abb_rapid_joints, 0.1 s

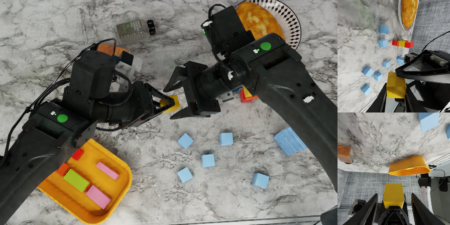R joints 25 109 96 -60 -44 112, 322 -20 170, -13 71 -70, -98 -18 0, 57. L joints -30 95 68 -19 39 -57, 320 -4 169, 15 -81 -57, 11 -55 83, 29. Camera 152 -3 749, 25 -1 -97, -6 -100 0
T_ROB_R: MoveAbsJ [25.2,109.3,95.5,-60.4,-44.2,111.5], vmax, fine, tool0;
T_ROB_R: g_MoveTo 56.7;
T_ROB_L: MoveAbsJ [-29.9,95.3,68.1,-19.1,39.0,-57.5], vmax, fine, tool0;
T_ROB_L: g_MoveTo 28.6;

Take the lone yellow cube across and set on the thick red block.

T_ROB_R: MoveAbsJ [25.2,109.3,95.5,-60.4,-44.2,111.6], vmax, fine, tool0;
T_ROB_R: g_MoveTo 54.4;
T_ROB_L: g_MoveTo 0.0;
